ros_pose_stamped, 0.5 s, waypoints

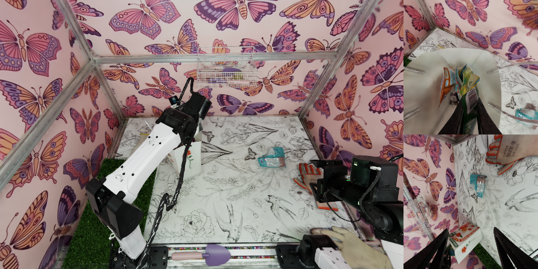R 203 -296 279, 74 4 -68, -67 -5 -74, 78. L 405 137 292, 68 17 -72, 39 -90 16, 19. Camera -52 69 798, 64 0 -77, -1 -100 -1
right_pose: {position: {x: 0.2026, y: -0.2959, z: 0.2791}, orientation: {x: -0.670, y: 0.623, z: -0.278, w: 0.291}}
right_gripper: {position: 0.0783}
left_pose: {position: {x: 0.4053, y: 0.1371, z: 0.2923}, orientation: {x: -0.900, y: -0.218, z: -0.377, w: 0.001}}
left_gripper: {position: 0.0185}

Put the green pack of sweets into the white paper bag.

right_pose: {position: {x: 0.1977, y: -0.2943, z: 0.2729}, orientation: {x: -0.672, y: 0.630, z: -0.265, w: 0.286}}
right_gripper: {position: 0.0785}
left_pose: {position: {x: 0.4131, y: 0.1332, z: 0.2880}, orientation: {x: -0.895, y: -0.220, z: -0.389, w: -0.005}}
left_gripper: {position: 0.0416}
